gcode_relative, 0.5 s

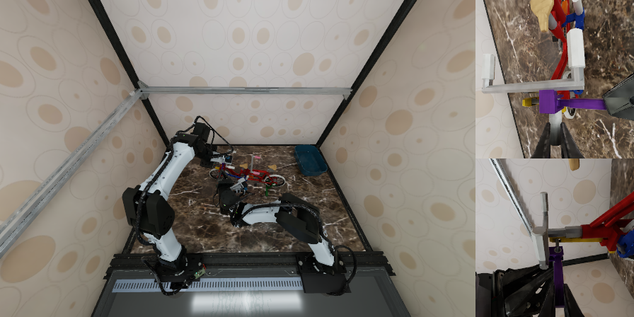R 348 129 213, 98 17 7, 2 25 -97, 10. L 402 153 231, 33 -37 -87, -88 20 -43, 11. Camera -55 63 793, 65 -1 -76, -1 -100 1

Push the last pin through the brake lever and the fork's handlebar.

T1 G91 G1 X0.1 Y-0.3 Z1.8 A0.5 B-0.2 C0.0 S0.0
T2 G91 G1 X-1.2 Y-1.6 Z-1.1 A-0.4 B0.5 C0.0 S34.2
